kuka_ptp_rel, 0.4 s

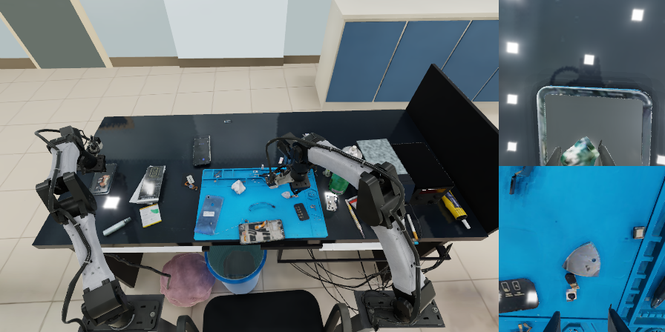R joints 34 136 119 -70 1 -65, 401 -140 46, 7 3 -100, 99 15 8, 33. L joints 27 155 147 -63 5 22, 532 656 20, 33 7 -94, 8 -100 -5, 24. Camera -126 17 821, 64 1 -77, -1 -100 -2

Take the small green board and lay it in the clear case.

R: PTP_REL {A1 -0.18, A2 1.42, A3 -2.45, A4 1.48, A5 -0.39, A6 1.37}
R: GRIP(31.7)
L: PTP_REL {A1 0.01, A2 -0.35, A3 -1.08, A4 0.55, A5 -0.06, A6 0.07}
L: GRIP(37.7)
